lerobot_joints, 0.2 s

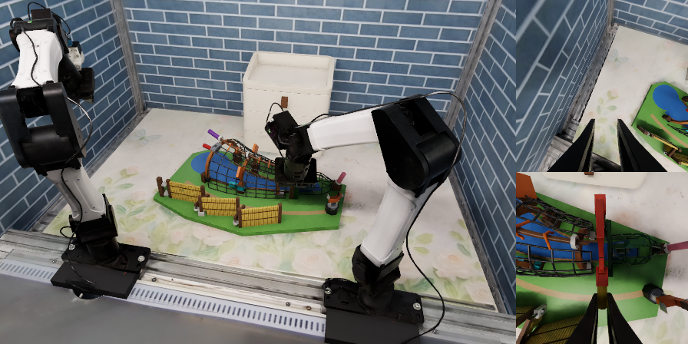R joints 47 85 52 -32 18 33, 267 -102 98, 49 7 -87, 15 -99 0, 12. L joints 31 71 82 -67 7 9, 261 446 288, 53 19 -82, 35 -94 1, 31. Camera -467 -153 704, 77 15 -62, 20 -98 0
{"right_j1.pos": 46.6, "right_j2.pos": 84.8, "right_j3.pos": 51.7, "right_j4.pos": -31.7, "right_j5.pos": 17.8, "right_j6.pos": 32.8, "right_grip.pos": 13, "left_j1.pos": 31.3, "left_j2.pos": 70.6, "left_j3.pos": 81.5, "left_j4.pos": -66.9, "left_j5.pos": 6.8, "left_j6.pos": 9.4, "left_grip.pos": 34}

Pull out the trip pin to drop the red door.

{"right_j1.pos": 47.8, "right_j2.pos": 83.1, "right_j3.pos": 49.9, "right_j4.pos": -32.0, "right_j5.pos": 18.3, "right_j6.pos": 33.9, "right_grip.pos": 0, "left_j1.pos": 31.3, "left_j2.pos": 70.6, "left_j3.pos": 81.5, "left_j4.pos": -66.9, "left_j5.pos": 6.8, "left_j6.pos": 9.4, "left_grip.pos": 34}
